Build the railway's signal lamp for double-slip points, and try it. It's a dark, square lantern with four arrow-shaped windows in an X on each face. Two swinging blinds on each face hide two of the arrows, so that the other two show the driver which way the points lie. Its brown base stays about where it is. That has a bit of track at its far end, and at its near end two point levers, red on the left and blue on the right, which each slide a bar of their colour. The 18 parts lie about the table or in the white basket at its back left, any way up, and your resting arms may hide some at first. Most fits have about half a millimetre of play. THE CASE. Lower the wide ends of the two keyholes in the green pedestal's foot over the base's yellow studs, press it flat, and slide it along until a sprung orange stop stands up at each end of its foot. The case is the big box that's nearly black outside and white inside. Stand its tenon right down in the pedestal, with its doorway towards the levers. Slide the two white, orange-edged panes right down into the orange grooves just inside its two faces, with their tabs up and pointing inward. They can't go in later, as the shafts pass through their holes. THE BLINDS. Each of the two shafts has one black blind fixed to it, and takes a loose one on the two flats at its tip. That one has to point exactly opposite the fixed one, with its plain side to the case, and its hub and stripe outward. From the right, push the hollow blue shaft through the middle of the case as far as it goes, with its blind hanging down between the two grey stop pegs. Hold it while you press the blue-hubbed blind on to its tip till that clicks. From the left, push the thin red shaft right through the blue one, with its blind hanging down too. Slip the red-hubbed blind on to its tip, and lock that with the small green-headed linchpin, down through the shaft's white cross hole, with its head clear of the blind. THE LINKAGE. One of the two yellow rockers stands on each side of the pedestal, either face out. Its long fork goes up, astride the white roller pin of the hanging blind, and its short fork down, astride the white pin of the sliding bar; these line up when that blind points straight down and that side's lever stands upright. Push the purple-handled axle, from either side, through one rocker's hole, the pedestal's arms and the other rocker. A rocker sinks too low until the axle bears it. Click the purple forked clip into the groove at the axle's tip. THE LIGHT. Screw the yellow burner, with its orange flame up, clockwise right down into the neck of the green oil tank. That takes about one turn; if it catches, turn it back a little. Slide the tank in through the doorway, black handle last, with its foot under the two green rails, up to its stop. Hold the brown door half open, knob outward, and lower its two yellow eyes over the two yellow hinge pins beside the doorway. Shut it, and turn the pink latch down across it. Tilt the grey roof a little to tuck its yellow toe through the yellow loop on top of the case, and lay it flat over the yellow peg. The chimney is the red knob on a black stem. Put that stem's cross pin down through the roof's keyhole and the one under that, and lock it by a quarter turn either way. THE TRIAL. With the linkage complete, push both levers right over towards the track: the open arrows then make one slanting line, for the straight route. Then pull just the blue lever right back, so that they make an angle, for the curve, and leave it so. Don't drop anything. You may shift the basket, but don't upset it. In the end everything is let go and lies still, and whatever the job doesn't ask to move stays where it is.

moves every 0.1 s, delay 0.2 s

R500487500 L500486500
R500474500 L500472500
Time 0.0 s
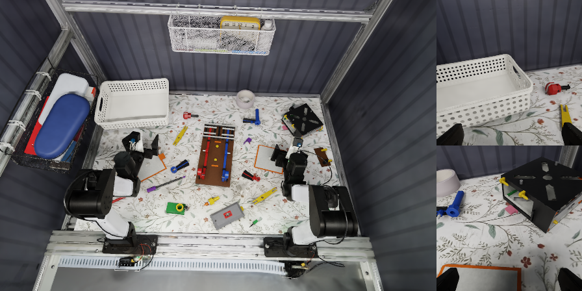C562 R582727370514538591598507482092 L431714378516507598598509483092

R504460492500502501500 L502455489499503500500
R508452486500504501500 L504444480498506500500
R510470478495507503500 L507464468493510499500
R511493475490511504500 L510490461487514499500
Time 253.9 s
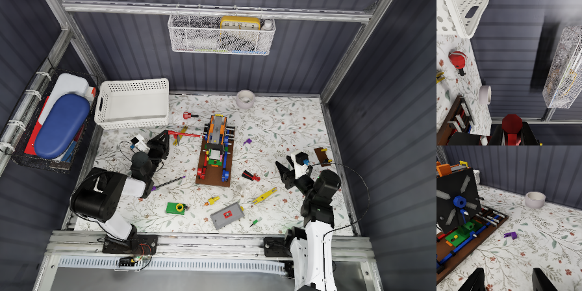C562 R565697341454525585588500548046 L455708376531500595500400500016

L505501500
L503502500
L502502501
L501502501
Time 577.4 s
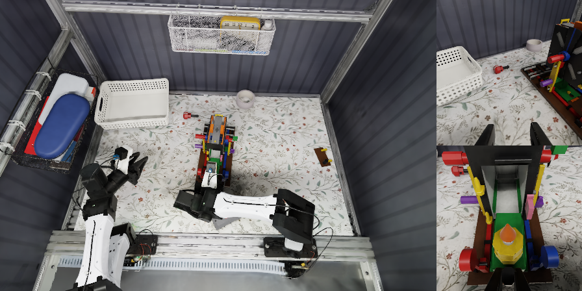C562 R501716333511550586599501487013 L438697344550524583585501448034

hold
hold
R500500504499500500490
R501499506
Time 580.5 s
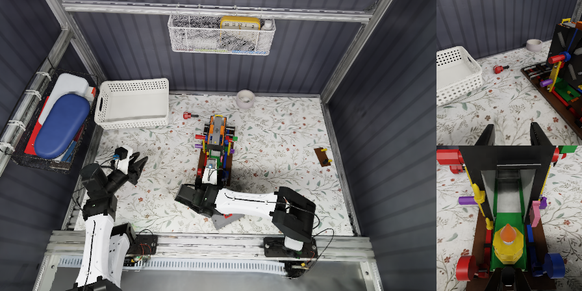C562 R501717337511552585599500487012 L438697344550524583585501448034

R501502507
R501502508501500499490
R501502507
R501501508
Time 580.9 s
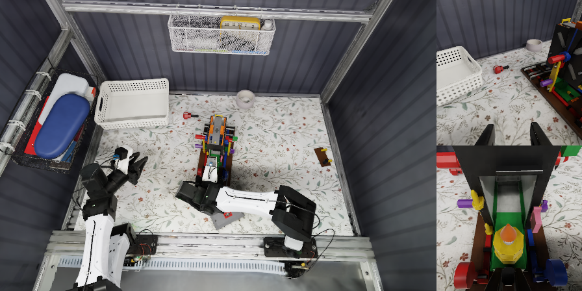C562 R501717339511552585599500487012 L438697344550524583585501448034

R501501509
R501501509
R501501509
R501500509
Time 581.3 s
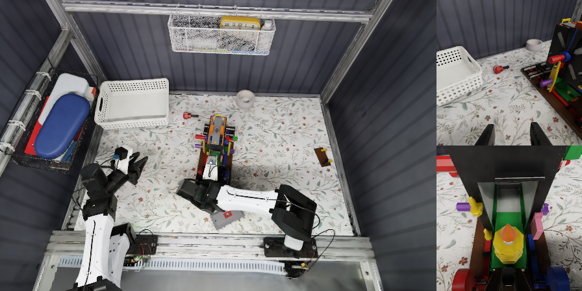C562 R501717341511551585599501487012 L438697344550524583585501448034

R501500508
R501500509
R501500510
R501500509
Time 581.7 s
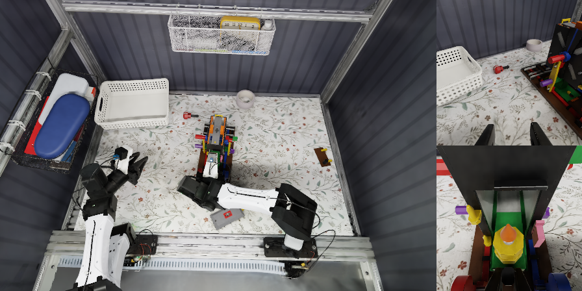C562 R502717343511552585599500487012 L438697344550524583585501448034

R501500510501501500490
R501500510
R501500509
R502500509
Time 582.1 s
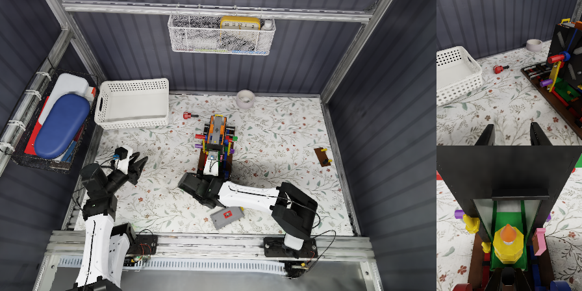C562 R502717345510552585599501487012 L438697344550524583585501448034

R502500510
R502500509
R501500507
R501500505
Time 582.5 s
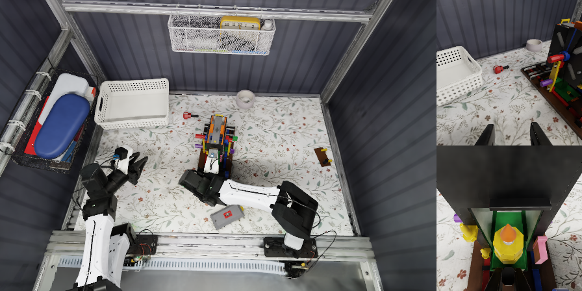C562 R502717347510552585599501487012 L438697344550524583585501448034

R501500504
R501500504
R501500504
R501500503
R501500502
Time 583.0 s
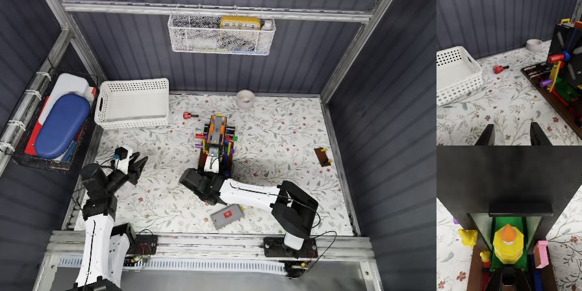C562 R502717348510552585599501487012 L438697344550524583585501448034

R501500502
R501500502
R500500500
R498501498500500500490
R498500498500500500514
R499500499500500500513
R499500499500500500511
R501493500
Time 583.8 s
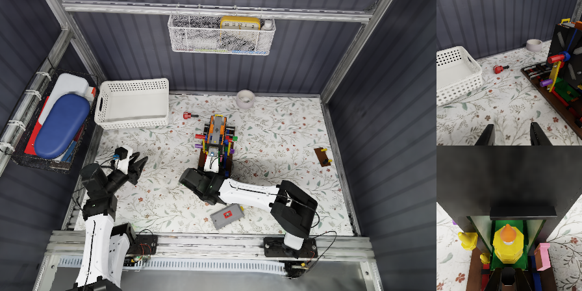C562 R501719347509554584599500489025 L438697344550524583585501448034

R503488501504502501500
R503487501504502501500
R503488502504502501500
R503488502504502501500
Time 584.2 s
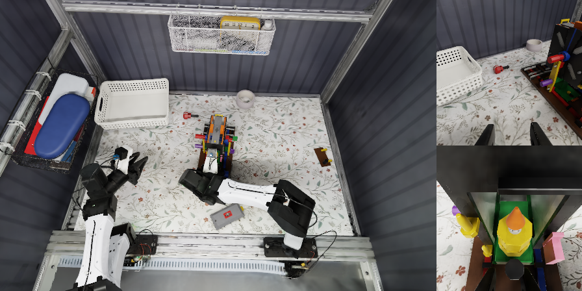C562 R501721347509555583599500489025 L438697344550524583585501448034

R503488502504502501500
R502490501503501501500
R501492501
R500495501
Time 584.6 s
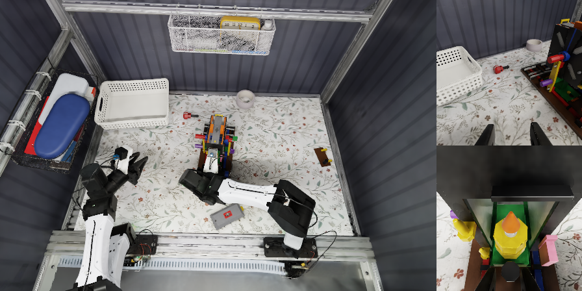C562 R502719347510553584599500488025 L438697344550524583585501448034

hold
hold
hold
R499497492500498498500
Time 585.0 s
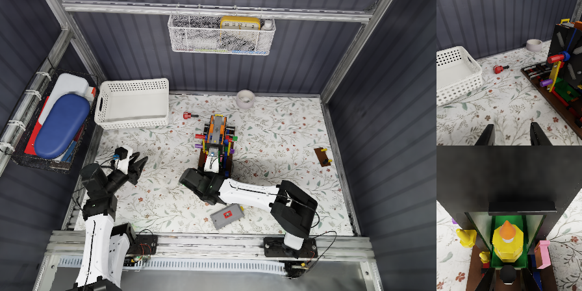C562 R502717347511552585599501487025 L438697344550524583585501448034

R498495486501497497500
R499494486501497497500
R499497487503493493500
R501502491505489488500
R501506494507485483500
R497505496508483482500
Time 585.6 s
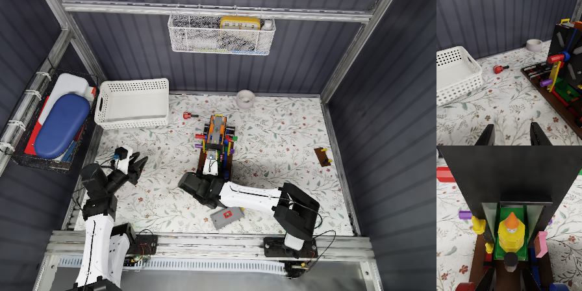C562 R502716344509550586600496492025 L438697344550524583585501448034

R493502498509482483500
R491500499509481484500
R491500500509481484476
R491499501510480484476
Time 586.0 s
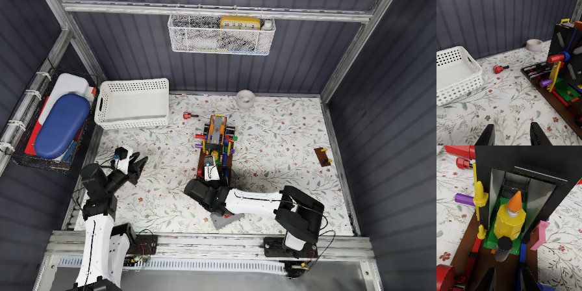C562 R504720342503544590596474510017 L438697344550524583585501448034

R490499501510480485491
R489499500509479485500
R487496501507484491500
R485494501504488497500
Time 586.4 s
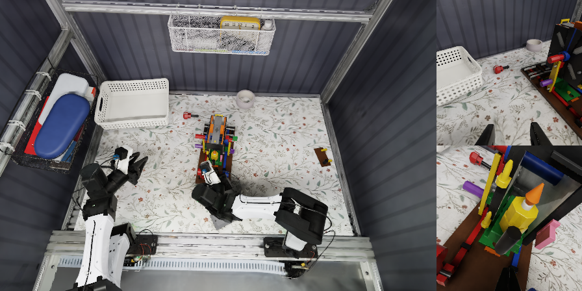C562 R505722341495537593586454523000 L438697344550524583585501448034

R486493500502492501500
R488496499501494502500
R491498499500495502500
R492500499499496503500
